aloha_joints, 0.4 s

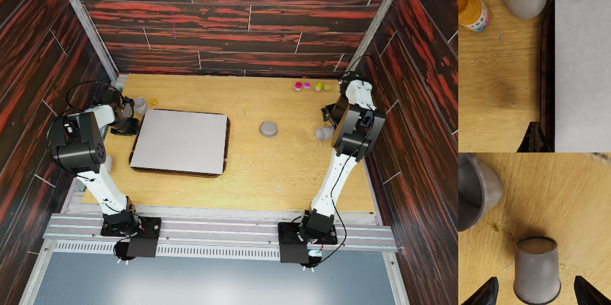R joints -18 131 113 -71 1 52, 429 -447 69, 2 -3 -100, -94 -35 -1, 76. L joints 13 104 64 -28 6 15, 389 384 42, 36 -1 -93, -4 -100 -1, 0. Camera -190 -31 886, 50 1 -86, 3 -100 1
[0.235, 1.820, 1.111, -0.495, 0.099, 0.261, 0.00, -0.322, 2.281, 1.978, -1.237, 0.015, 0.903, 0.83]

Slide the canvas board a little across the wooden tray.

[0.216, 1.822, 1.062, -0.477, 0.090, 0.242, 0.00, -0.330, 2.341, 1.950, -1.175, -0.014, 0.889, 0.83]
